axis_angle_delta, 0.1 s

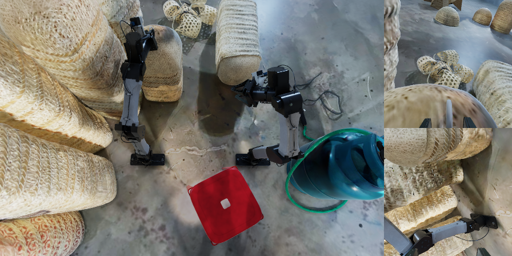R 207 -137 448, 35 76 -55, -25 -48 -84, 50. L 489 238 487, 96 -18 -20, -12 -96 27, 28. Camera -218 49 1237, 32 0 -95, 0 -100 0

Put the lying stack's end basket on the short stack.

right position: 0.0 0.0 0.0; rotation: -0.28 0.95 -0.11 0.1; gripper: 5.1
left position: -1.6 0.4 1.6; rotation: 0.95 -0.33 0.00 1.0; gripper: 6.4
